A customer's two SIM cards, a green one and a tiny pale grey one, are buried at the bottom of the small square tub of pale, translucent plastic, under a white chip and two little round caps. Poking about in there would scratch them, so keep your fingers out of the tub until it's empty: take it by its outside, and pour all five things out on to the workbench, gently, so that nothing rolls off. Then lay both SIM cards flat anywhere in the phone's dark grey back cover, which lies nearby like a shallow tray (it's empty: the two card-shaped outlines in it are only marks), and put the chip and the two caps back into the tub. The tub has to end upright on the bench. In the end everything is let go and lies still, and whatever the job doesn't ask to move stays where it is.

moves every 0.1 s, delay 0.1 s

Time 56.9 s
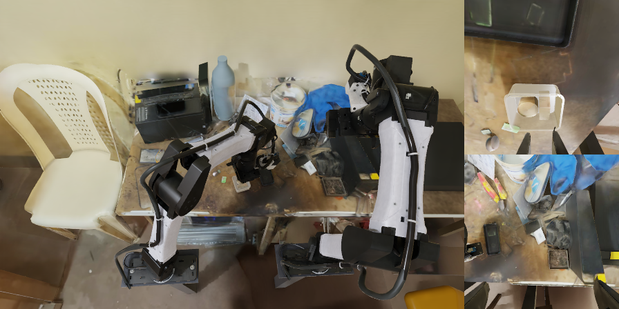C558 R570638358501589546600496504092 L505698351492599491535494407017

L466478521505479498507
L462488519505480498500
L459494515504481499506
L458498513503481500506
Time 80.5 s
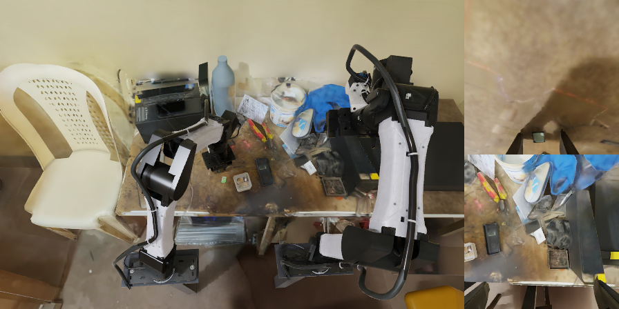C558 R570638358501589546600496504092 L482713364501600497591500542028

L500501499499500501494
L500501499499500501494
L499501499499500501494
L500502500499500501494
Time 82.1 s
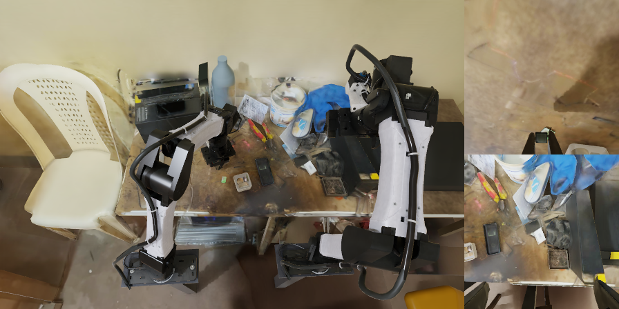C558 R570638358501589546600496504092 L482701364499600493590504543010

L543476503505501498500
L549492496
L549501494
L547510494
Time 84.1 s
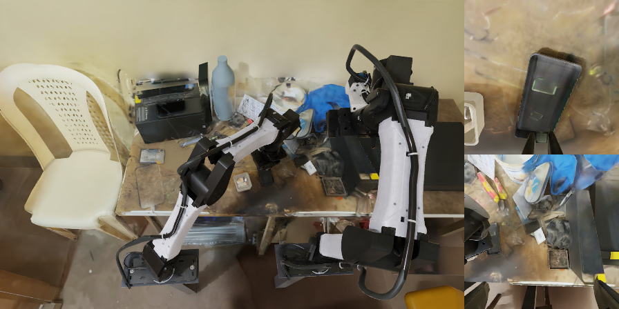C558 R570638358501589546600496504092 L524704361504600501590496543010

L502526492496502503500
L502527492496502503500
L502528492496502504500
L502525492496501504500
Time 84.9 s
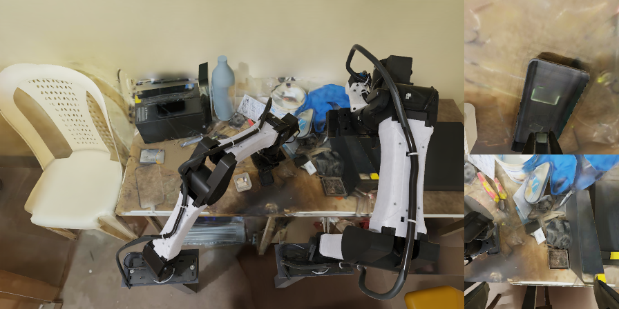C558 R570638358501589546600496504092 L524707361504600501590496544010

L502519492496502503500
L502519492496502503500
L503519492496502503500
L503519492496502503500
L503518492496502503500
L503519492496502503500
L503518492496502503500
L503519492496502503500
L503518492496502503500
L503518492496502503500
L503518492496502503500
L503519492496502503500
L503518492496502503500
L503515494497501503500
L502511495498501502500
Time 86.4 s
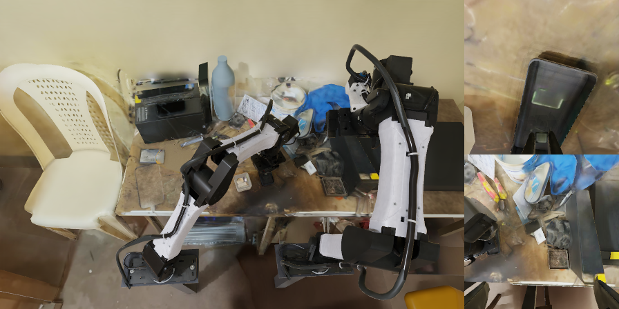C558 R570638358501589546600496504092 L524709360502600499590498543010

L502510495
L502510495
L502510495
L502510495
L502510495
L502509496
L501506498
L500503500
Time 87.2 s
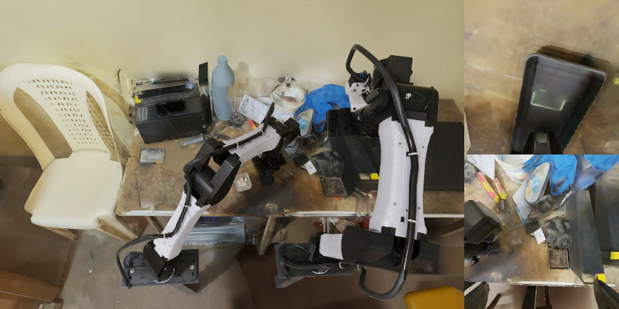C558 R570638358501589546600496504092 L524712359501600498591500542010

hold
hold
L500500500500500500514
L500500500500500500507
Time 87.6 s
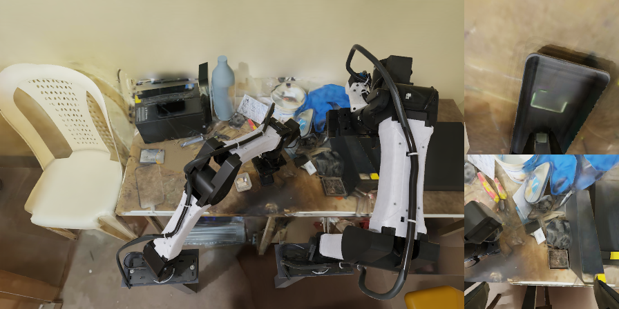C558 R570638358501589546600496504092 L524712359501600498591500542012

hold
hold
hold
hold
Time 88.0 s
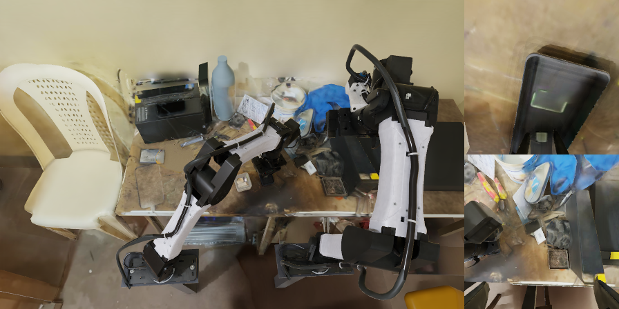C558 R570638358501589546600496504092 L524712359501600498591500542017

hold
L503487503
L505474506
L506454507501503499500
L504442507502506497500
L489452504503510497505
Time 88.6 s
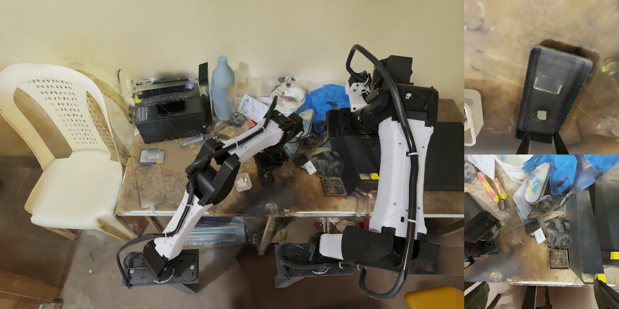C558 R570638358501589546600496504092 L524700359499600496591503541017

L475467502502513497505
L467474498501514498500
L461473501503514497507
L459475501504514495507
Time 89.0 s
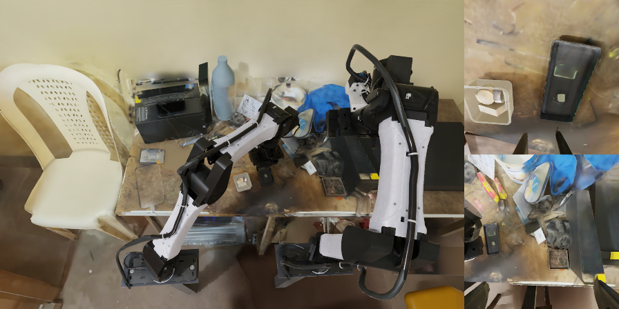C558 R570638358501589546600496504092 L516697358497600494595504530025

L458480499504515496500
L456483498503515497507
L456484497503516497507
L457485498503515497500
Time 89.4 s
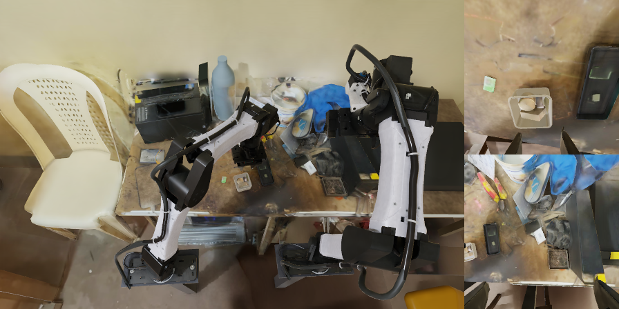C558 R570638358501589546600496504092 L502695357498600494598503519034

L458489498503516497506
L460493498503516497506
L466495498503515497500
L478500500504513497500
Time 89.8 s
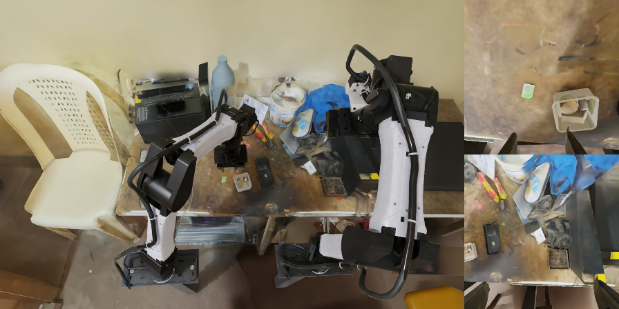C558 R570638358501589546600496504092 L489697356498600493600502506039

L488503501504511497500
L493504501503509498500
L494500501503506498500
L495498503503504498500
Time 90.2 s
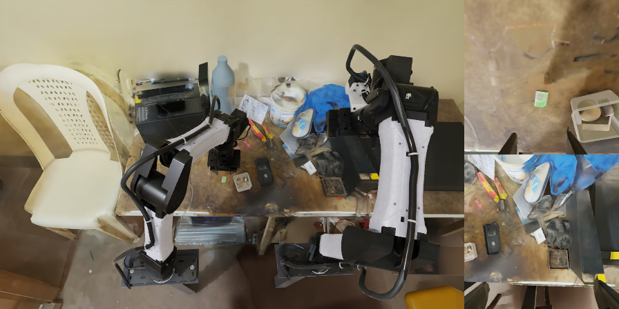C558 R570638358501589546600496504092 L487701356499600494600501497039

L496498503503503498500
L496499504503503498500
L496500503502503499500
L496500502502502499500
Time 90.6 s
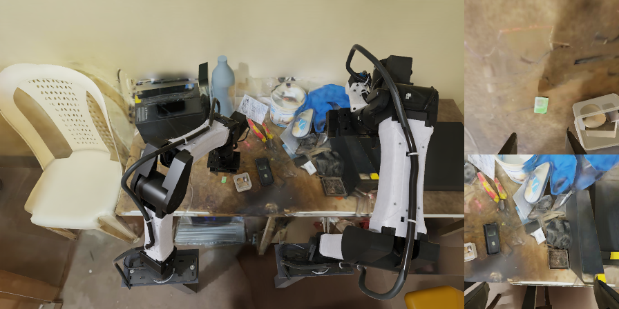C558 R570638358501589546600496504092 L487703356499600495600501494039

L496502503502502499500
L495501502
L495499502
L496497502
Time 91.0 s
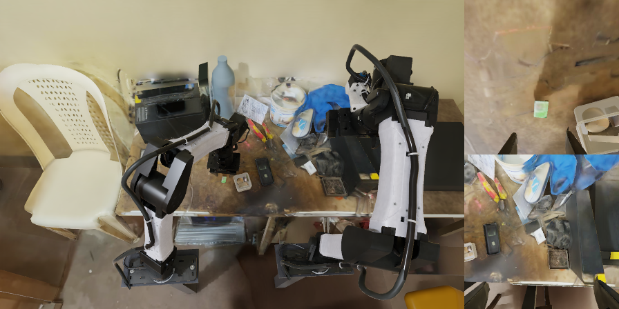C558 R570638358501589546600496504092 L487705356499600495600500493039

L496496503
L496496503
L496496503
L496496503
L496496503
L497496503
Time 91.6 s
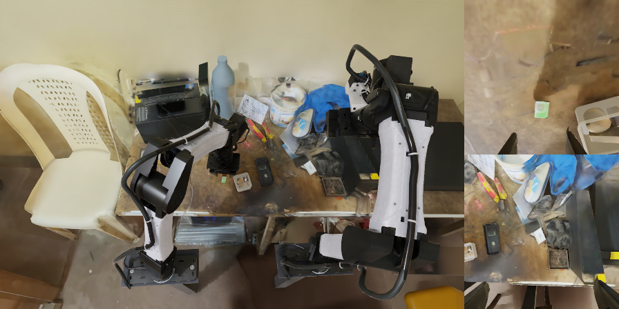C558 R570638358501589546600496504092 L487705356499600495600500493039

L498496502
L499496501
L499496501
L500496501
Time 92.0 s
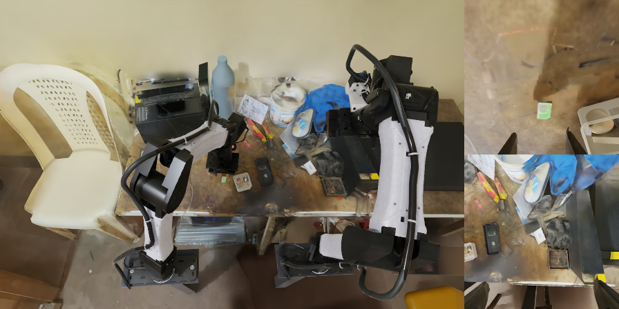C558 R570638358501589546600496504092 L487705356499600495600500493039

L500496502
L500495502
L500496501
L500496502
L500495502
L500495501
L500495501
L500496501
L500496501
L500496501
L500495501
L500495501
L500495501
L500498501
L500501502500500500500
L500501501
L500504501
L501507501
L500507500
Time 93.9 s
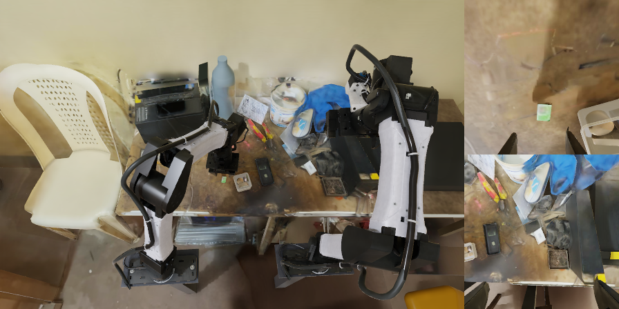C558 R570638358501589546600496504092 L487706357500600496600500492039

L500509499497500501500
L500511499497500501500
L500511499497500501500
L500513499496500502495
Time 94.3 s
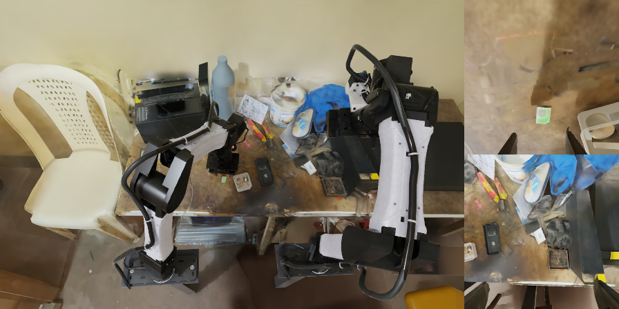C558 R570638358501589546600496504092 L487706357500600496600500492039

L500515499496500502495
L501514500497500502500
L501513500
L501513500497500501500
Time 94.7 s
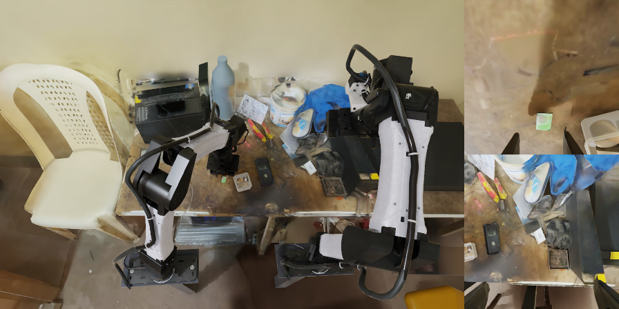C558 R570638358501589546600496504092 L487708357499600495600500492035

L500513498497500502500
L500512498496500502500
L500509498497500501500
L500508499
